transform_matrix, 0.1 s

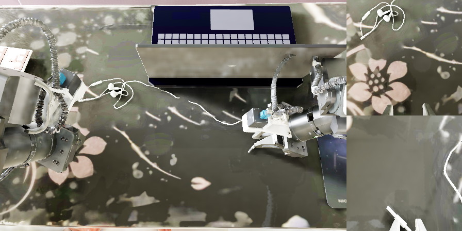R 269 -176 18, 4 64 -77, 100 1 6, 16. L 222 183 152, 46 -23 -86, -44 -90 0, 31. Camera -13 -15 691, 45 3 -89, 1 -100 -3
right matrix: -0.043 0.998 0.036 0.269 0.767 0.010 0.642 -0.176 0.640 0.056 -0.766 0.018; gripper: 0.016
left matrix: 0.772 -0.438 0.460 0.222 -0.375 -0.899 -0.227 0.183 0.513 0.003 -0.858 0.152; gripper: 0.031

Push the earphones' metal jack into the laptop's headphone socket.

right matrix: -0.037 0.999 0.028 0.268 0.766 0.010 0.642 -0.175 0.641 0.045 -0.766 0.013
left matrix: 0.771 -0.439 0.460 0.222 -0.375 -0.898 -0.229 0.183 0.514 0.004 -0.858 0.152
